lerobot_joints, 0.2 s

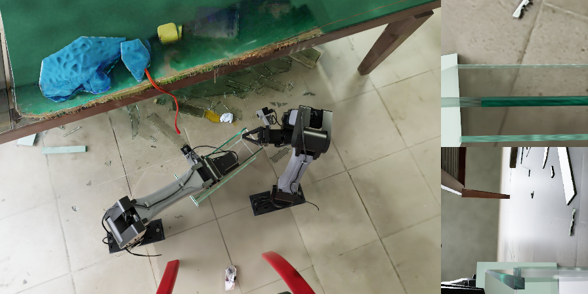R joints -25 119 50 -71 -79 -57, 260 -215 144, 29 95 -11, 5 -13 -99, 12. L joints -70 105 85 -71 -15 -95, 159 -19 173, 24 12 -96, 41 -91 -1, 33. Camera -1 -48 1160, 23 -6 -97, -24 -97 0
{"right_j1.pos": -25.4, "right_j2.pos": 118.9, "right_j3.pos": 49.9, "right_j4.pos": -71.2, "right_j5.pos": -78.7, "right_j6.pos": -56.5, "right_grip.pos": 13, "left_j1.pos": -70.2, "left_j2.pos": 105.4, "left_j3.pos": 84.9, "left_j4.pos": -70.8, "left_j5.pos": -14.9, "left_j6.pos": -94.6, "left_grip.pos": 36}

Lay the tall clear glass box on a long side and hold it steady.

{"right_j1.pos": -25.4, "right_j2.pos": 118.9, "right_j3.pos": 50.0, "right_j4.pos": -70.8, "right_j5.pos": -77.9, "right_j6.pos": -55.6, "right_grip.pos": 29, "left_j1.pos": -70.2, "left_j2.pos": 105.1, "left_j3.pos": 86.2, "left_j4.pos": -72.3, "left_j5.pos": -14.7, "left_j6.pos": -94.3, "left_grip.pos": 35}
